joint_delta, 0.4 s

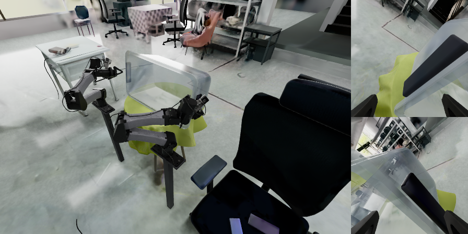R joints -38 24 24 -14 -57 30, 236 -349 243, 93 34 -13, 17 -72 -68, 91. L joints 34 14 24 -34 35 -19, 209 380 193, 94 -6 -35, 14 -84 53, 91. Camera -433 -795 820, 57 50 -65, 66 -75 0

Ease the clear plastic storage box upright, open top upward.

R498536410789451368501 L446480413755511577501
